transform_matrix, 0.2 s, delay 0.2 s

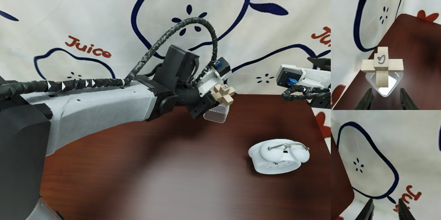R 382 -284 230, 91 13 -40, 42 -13 90, 37. L 373 -89 112, 39 -68 -62, -87 -50 0, 40. Camera 56 2 552, 52 7 -85, 8 -100 -4
right matrix: -0.061 0.418 0.907 0.382 0.984 -0.128 0.125 -0.284 0.168 0.900 -0.403 0.230; gripper: 0.037
left matrix: 0.308 -0.869 0.388 0.373 -0.539 -0.495 -0.681 -0.089 0.784 0.001 -0.620 0.112; gripper: 0.040

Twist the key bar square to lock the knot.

right matrix: -0.061 0.416 0.907 0.382 0.984 -0.128 0.125 -0.284 0.168 0.900 -0.402 0.230; gripper: 0.036
left matrix: 0.287 -0.874 0.392 0.369 -0.538 -0.486 -0.689 -0.076 0.792 -0.013 -0.610 0.155
